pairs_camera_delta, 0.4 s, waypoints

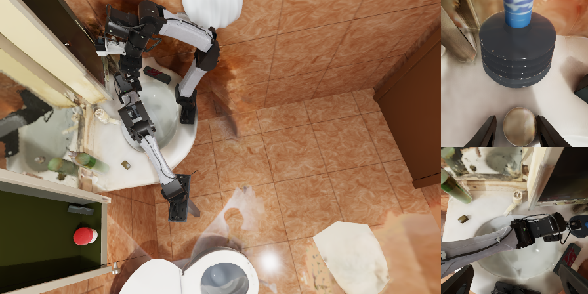R -355 -292 870, -58 39 71, -18 -92 36, 92. L -474 -347 1250, -23 -52 82, 96 -27 10, 46. Camera 1058, 0 -35 -94

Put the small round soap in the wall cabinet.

R: grip=-1 | L: position x=+2 y=+2 z=+3 rotation rx=-0.8 ry=+0.5 rz=-0.2 grip=-14
